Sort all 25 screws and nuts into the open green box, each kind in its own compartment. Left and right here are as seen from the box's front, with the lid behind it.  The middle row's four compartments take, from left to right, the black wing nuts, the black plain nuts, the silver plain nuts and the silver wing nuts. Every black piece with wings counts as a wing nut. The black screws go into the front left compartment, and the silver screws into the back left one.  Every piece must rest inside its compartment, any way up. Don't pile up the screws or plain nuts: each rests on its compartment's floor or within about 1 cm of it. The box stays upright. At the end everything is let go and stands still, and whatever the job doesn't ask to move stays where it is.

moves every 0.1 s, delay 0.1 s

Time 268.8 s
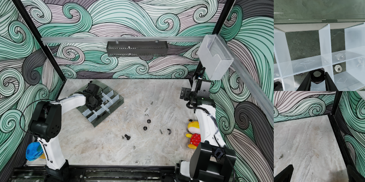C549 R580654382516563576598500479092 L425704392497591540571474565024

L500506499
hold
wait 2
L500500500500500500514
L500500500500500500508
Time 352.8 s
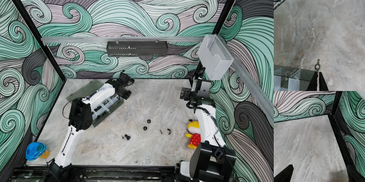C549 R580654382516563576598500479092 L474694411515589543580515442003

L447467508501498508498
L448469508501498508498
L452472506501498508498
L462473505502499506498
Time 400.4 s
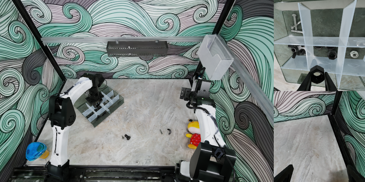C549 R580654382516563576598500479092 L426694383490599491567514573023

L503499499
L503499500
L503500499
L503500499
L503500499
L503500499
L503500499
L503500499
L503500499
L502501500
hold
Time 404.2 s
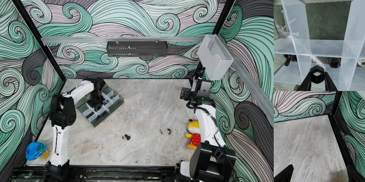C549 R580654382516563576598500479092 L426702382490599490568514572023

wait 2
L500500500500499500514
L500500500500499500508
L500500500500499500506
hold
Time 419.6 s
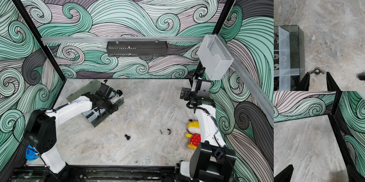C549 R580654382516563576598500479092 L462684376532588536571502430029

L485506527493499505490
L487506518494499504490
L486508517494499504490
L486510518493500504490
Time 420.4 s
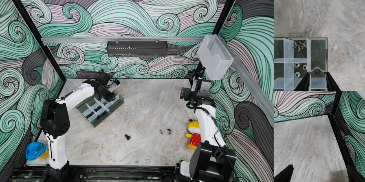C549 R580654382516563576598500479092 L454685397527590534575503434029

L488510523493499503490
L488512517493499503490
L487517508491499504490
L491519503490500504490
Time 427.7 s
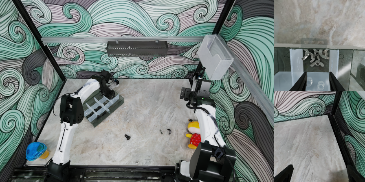C549 R580654382516563576598500479092 L448702411520596522577499436038

L500497500
L500497500
L500497500
L500483501502500500500
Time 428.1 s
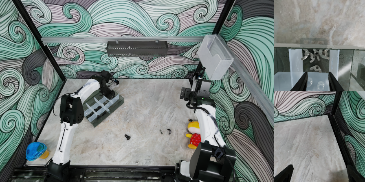C549 R580654382516563576598500479092 L448703411520596522577499436036

L500470501503500499500
L502450497505498499500
L504431493506495499500
L509432480505489500495
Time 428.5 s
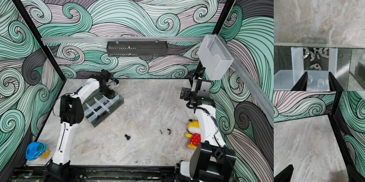C549 R580654382516563576598500479092 L448700411519596522577499436036

L513439470503483501495
L515457467500484501500
L517475462496481502500
L514486460494478503500
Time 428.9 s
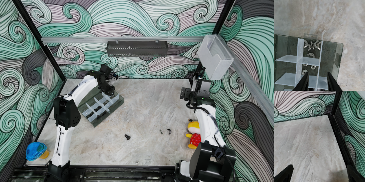C549 R580654382516563576598500479092 L454683403517595528584501446032

L507490465494480503500
L509486463496478503500
L510482462497477502500
L507482468498479502500
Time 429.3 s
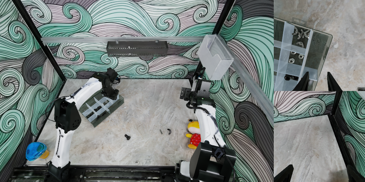C549 R580654382516563576598500479092 L457684394510597523592500460032

L509485465497479501500
L509488462496476502500
L506491466496479502500
L509491463497479502500
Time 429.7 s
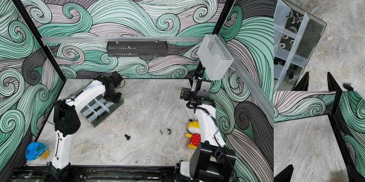C549 R580654382516563576598500479092 L462683384505598519597500477032

L509491461497477501500
L505490466497480502500
L507489465497478501500
L508490462497476501500
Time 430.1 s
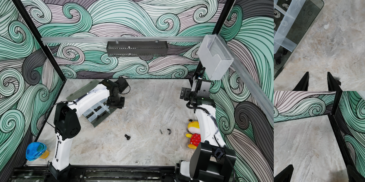C549 R580654382516563576598500479092 L466684373501599515600500493032

L505491466497479501500
L507491462497479501500
L508491461496477501500
L505491466497480501500
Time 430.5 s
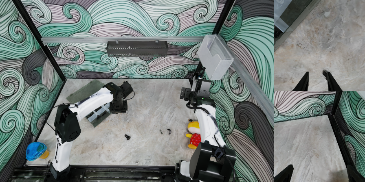C549 R580654382516563576598500479092 L471684364499599511599500512032

L508491462496479500500
L509492458495477499500
L506492463495480499500
L509492460495479498500
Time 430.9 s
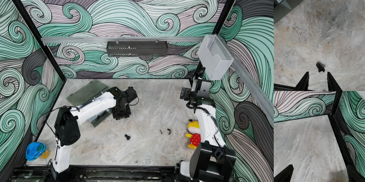C549 R580654382516563576598500479092 L476685353498600506595500531032

L509493458495477498500
L507493464496480499500
L507505470497483499500
L505518478498485499500
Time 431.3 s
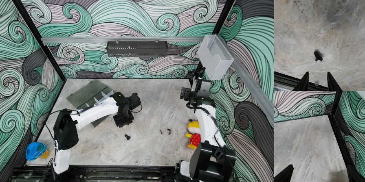C549 R580654382516563576598500479092 L479686343499600502590501544032

L502526481498487499500
L503524488499491498500
L506517495501494497500
L506512499502496497500
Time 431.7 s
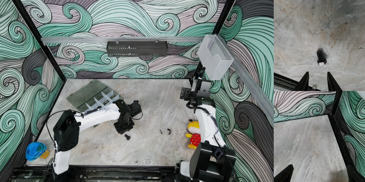C549 R580654382516563576598500479092 L479695338497600498585503553032

L504511499501497498500
L501510497
L500509496
L499509496
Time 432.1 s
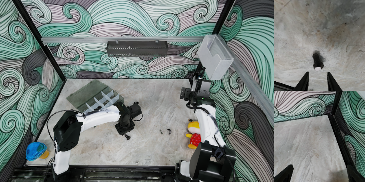C549 R580654382516563576598500479092 L480699339501600500584499555032

L499509496
L498510495
L497511495499499503500
L496510494499499503500
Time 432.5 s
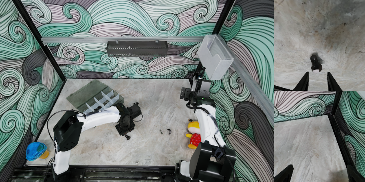C549 R580654382516563576598500479092 L481701339503600501583497555032

L496508494498499504500
L496506494498499504500
L496505495498499504500
L496504494498499504500
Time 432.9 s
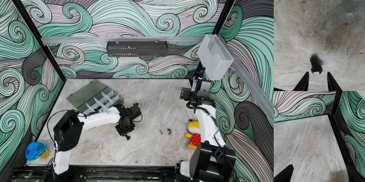C549 R580654382516563576598500479092 L481703339503600501583497555032

L496504495498499504500
L496504495498499504500
L496504495498499504500
L496503495498499503500
L496503495498499503500
L496503495499499503500
L496503495499499503500
L496503495499499503500
L496503495499500503500
L496502495499500503500
L496502495499500503500
L496503496499500503500
L496502496499500503500
L496502496499500503500
L495503496499500503500
L495502496499499503500
L495502496499499503500
L495503496499500503500
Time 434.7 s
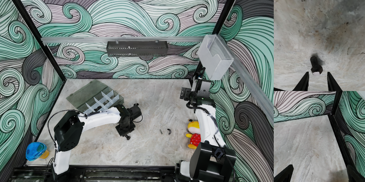C549 R580654382516563576598500479092 L481703339502600501583498555032

L495503496499500503500
L495503496499500503500
L495510496499500503500
L496515496499499503500
L496519497499499503500
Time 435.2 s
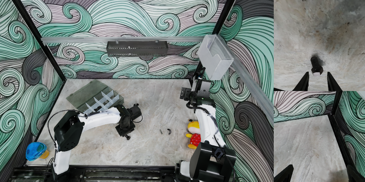C549 R580654382516563576598500479092 L480704339502600500583498556032

L497518498
L498515499
L499512499
L499512499
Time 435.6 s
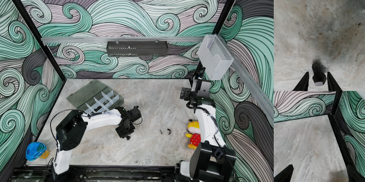C549 R580654382516563576598500479092 L480708338501600500583500556032

L499512499
L498513499500499502500
L498510499
L497506498
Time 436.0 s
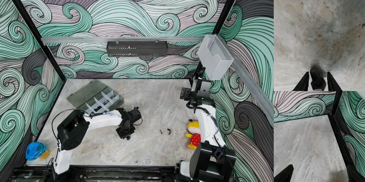C549 R580654382516563576598500479092 L480711338501600500583499556032

L497504498
L497503498
L497503498
L497502498
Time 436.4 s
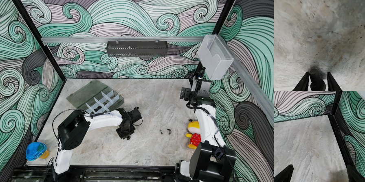C549 R580654382516563576598500479092 L480712338501600500582499557032

L497502498
L497502498
L496502498
L496502498
L496502499
L497502499
L497502499
L497502499
L497501499
L497501499
L497501499
L497501499
L497501499
L497501499
L497501499
L498501499
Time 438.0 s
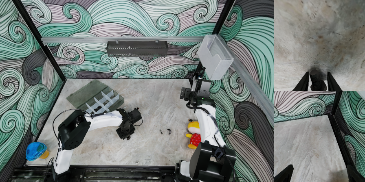C549 R580654382516563576598500479092 L480712338500600500582500557032

hold
hold
L499500499499500500469
L499499499499500500469
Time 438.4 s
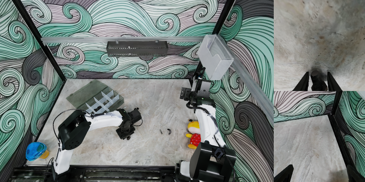C549 R580654382516563576598500479092 L480713338500600500582500557024

L500499499500500500486
L500499500500500500486
L500500500500500500486
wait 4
L500486500
L500473500
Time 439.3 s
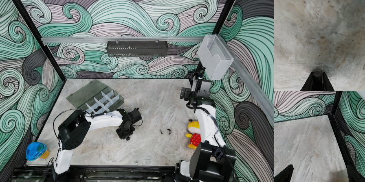C549 R580654382516563576598500479092 L479713338499600500582501557016

L491460505501506500490
L486449512504512499490
L476450518506519498490
L469455522507524498490
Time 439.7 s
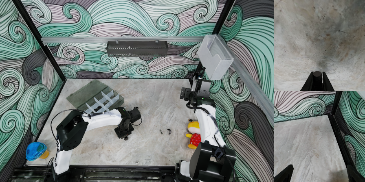C549 R580654382516563576598500479092 L476707337496600498585504552016

L464464525508527499490
L461472522508529501490
L462475520508530501490
L464474522509531500490
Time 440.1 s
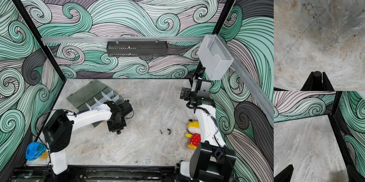C549 R580654382516563576598500479092 L465698343496600504595503532016

L465472524510531498490
L467472526510532497490
L469473527511532497490
L470474527511532496490
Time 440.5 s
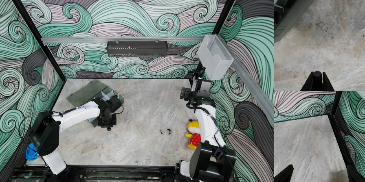C549 R580654382516563576598500479092 L451693349497599509600503503016

L471476527512533496490
L471477527512533495490
L473480527512533494490
L474482527512533493490
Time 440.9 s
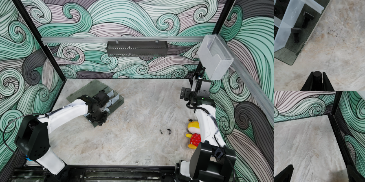C549 R580654382516563576598500479092 L438689354501599515597503477016

L476485526512533492490
L480486525511531492490
L489486522511527492490
L497491519511522492490
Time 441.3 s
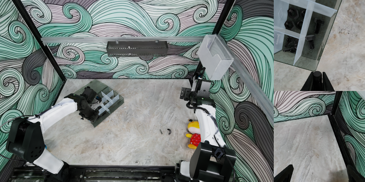C549 R580654382516563576598500479092 L428689359507598516590501457016

L502496516510518493490
L503498514510514493490
L503496515510510493490
L503495516510508493490
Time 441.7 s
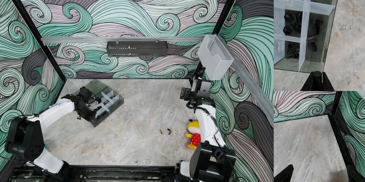C549 R580654382516563576598500479092 L426692360511598516583500445016

L503495516509507494490
L503495517509506494490
L503496516508506494490
L503496515508505494490
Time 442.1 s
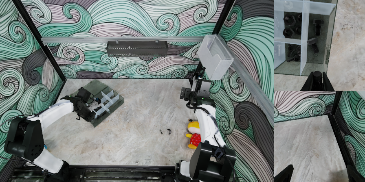C549 R580654382516563576598500479092 L425693361513597518581500441016

L504495513507504494490
L505494512506503495490
L506493512506503495490
L506493512506502495490
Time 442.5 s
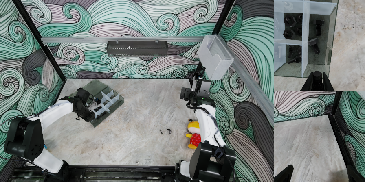C549 R580654382516563576598500479092 L424694361514597519579500439016

L506493512506502495490
L506493512506502495490
L506493512506502495490
L505493511506502495490
L505493511506502495490
L506493511506502495490
L506493511506502495490
L506492512506502495490
L505492511505502495490
L505492511505502495490
L505492511505502495490
L505492511506502495490
L505492511506501495490
